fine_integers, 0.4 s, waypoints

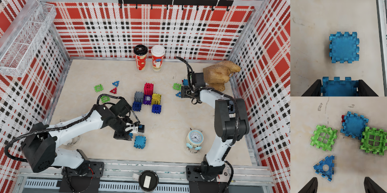R 450 -238 59, 59 11 -80, 10 -99 -6, 64. L 153 78 90, -4 -42 -91, -99 11 -1, 49. Camera -169 -8 942, 54 2 -84, 4 -100 0
45003,-23754,5902,-28974,-1206,-9498,6417,15313,7758,9010,18608,-20878,4197,4872

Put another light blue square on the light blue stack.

51056,-29131,5092,-29265,1479,-10365,6522,13227,6874,7986,18833,-20669,4052,3666
